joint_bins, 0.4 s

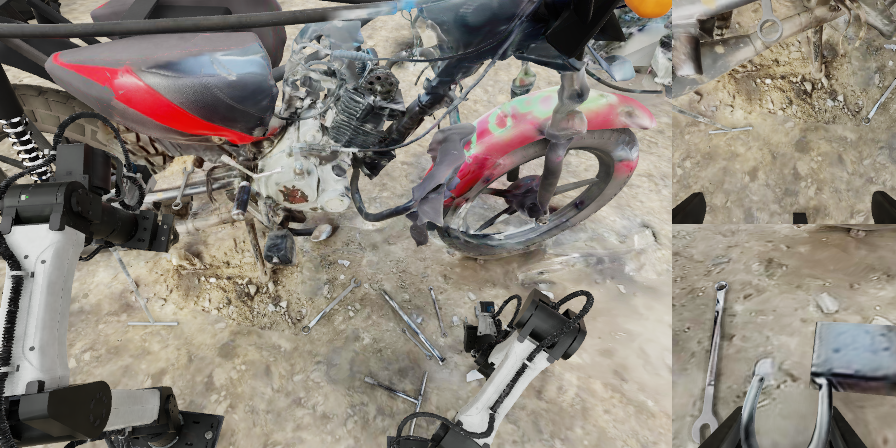R joints -36 140 40 57 -31 -28, 370 -443 71, 80 5 -59, 8 -100 3, 43. L joints 13 76 98 -83 6 11, 273 325 499, 50 0 -87, 1 -100 0, 94. Camera -111 -57 1040, 64 4 -76, 10 -99 3

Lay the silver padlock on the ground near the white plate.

124 148 145 128 126 128 0 128 128 128 128 128 128 255
